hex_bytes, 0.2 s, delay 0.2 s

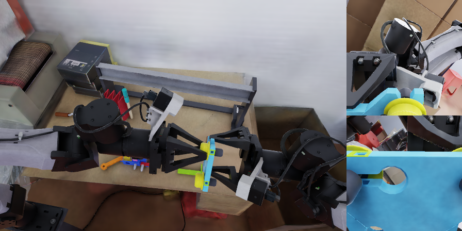R 87 434 203, -99 1 16, 8 -86 50, 81. L 51 374 185, 99 1 -13, -10 -52 -85, 29. Camera 673, 0 81 58, 100 0 0

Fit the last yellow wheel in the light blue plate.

7FA7FE80180080080047880A8017FF7FE802811D24
